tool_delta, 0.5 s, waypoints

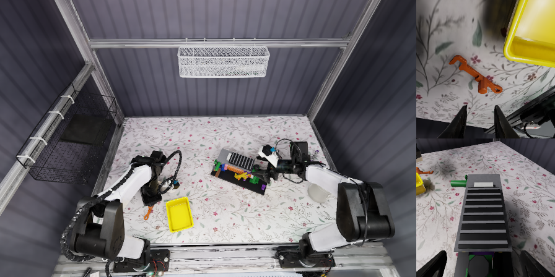R 213 751 459, -81 48 34, 39 2 92, 87. L -238 799 321, -20 97 -9, 43 1 -90, 33. Camera 872, 0 78 63, 100 0 0

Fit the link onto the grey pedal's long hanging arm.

R500500500500500500501 L505496532503503500501
